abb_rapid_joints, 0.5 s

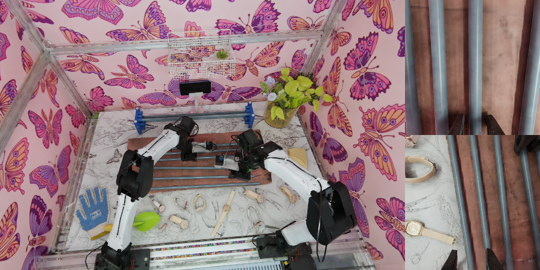R joints 22 85 60 -48 -20 -56, 270 -135 116, 13 43 -89, 98 -18 5, 29. L joints -30 137 112 -55 16 60, 408 8 19, 0 -34 -94, -100 3 -1, 25. Camera -97 1 943, 56 -4 -83, -8 -100 -1
T_ROB_R: MoveAbsJ [22.0,84.8,60.4,-48.2,-20.2,-55.6], vmax, fine, tool0;
T_ROB_R: g_MoveTo 29.3;
T_ROB_L: MoveAbsJ [-30.1,136.9,111.8,-54.6,16.5,60.0], vmax, fine, tool0;
T_ROB_L: g_MoveTo 24.8;

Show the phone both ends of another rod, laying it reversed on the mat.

T_ROB_R: MoveAbsJ [21.5,97.0,65.9,-46.2,-17.8,-61.9], vmax, fine, tool0;
T_ROB_R: g_MoveTo 29.9;
T_ROB_L: MoveAbsJ [-26.9,130.3,112.5,-63.9,17.1,64.1], vmax, fine, tool0;
T_ROB_L: g_MoveTo 29.5;
